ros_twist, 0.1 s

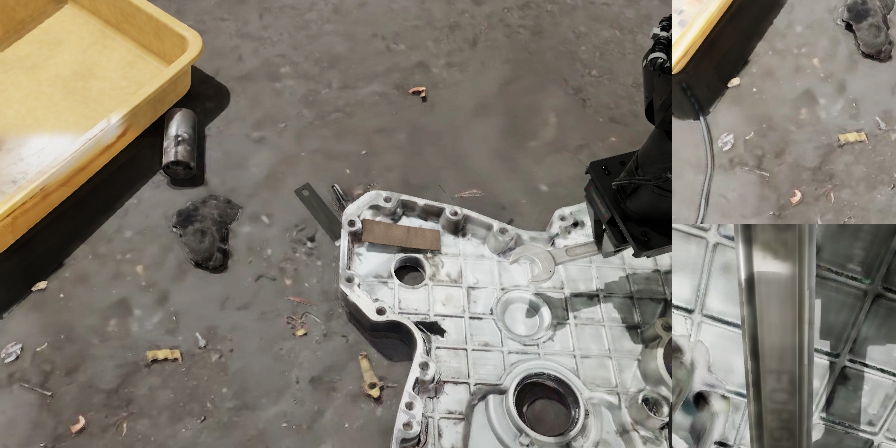R 414 -295 96, -2 1 -100, -95 -31 1, 16. L 274 271 312, 48 -1 -87, -2 -100 0, 94. Camera 98 -18 699, 48 2 -88, 3 -100 0

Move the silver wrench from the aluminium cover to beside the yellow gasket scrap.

right_twist: {linear: {x: 0.000, y: 0.000, z: 0.000}, angular: {x: 0.00, y: 0.00, z: 0.00}}
right_gripper: {position: 0.003}
left_twist: {linear: {x: 0.000, y: 0.000, z: 0.000}, angular: {x: 0.00, y: 0.00, z: 0.00}}
left_gripper: {position: 0.094}
